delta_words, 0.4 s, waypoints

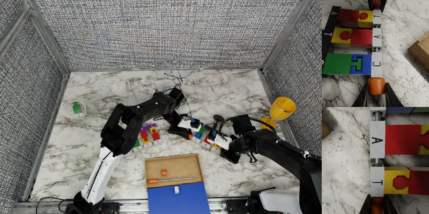R 269 821 318, -25 96 15, 51 0 86, 17. L 124 817 403, 62 70 -35, -49 0 -87, 23. Camera 844, 0 82 57, 100 0 0

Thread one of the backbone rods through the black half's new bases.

R right 1 down 1 near 1 tipaway 0 close 17 L right 2 down 1 near 3 tipaway 0 close 23
